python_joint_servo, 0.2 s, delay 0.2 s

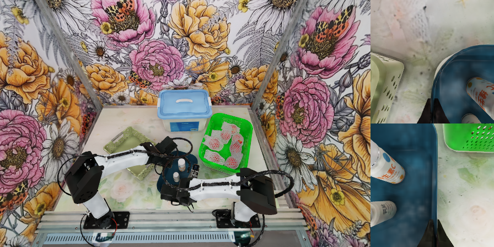R joints 78 89 52 -55 37 99, 146 -91 67, 58 -16 -80, -31 -95 -4, 3. L joints -49 98 66 -37 -9 -30, 267 35 68, 34 -17 -93, -30 -95 6, 4. Camera -142 -55 879, 64 -1 -77, -1 -100 1
right.servo_j([1.368, 1.555, 0.907, -0.964, 0.638, 1.720])
right.gripper.move(0.003)
left.servo_j([-0.863, 1.713, 1.149, -0.653, -0.150, -0.531])
left.gripper.move(0.004)

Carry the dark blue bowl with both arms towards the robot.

right.servo_j([1.373, 1.601, 0.875, -0.902, 0.618, 1.756])
right.gripper.move(0.000)
left.servo_j([-0.855, 1.730, 1.106, -0.617, -0.139, -0.508])
left.gripper.move(0.000)
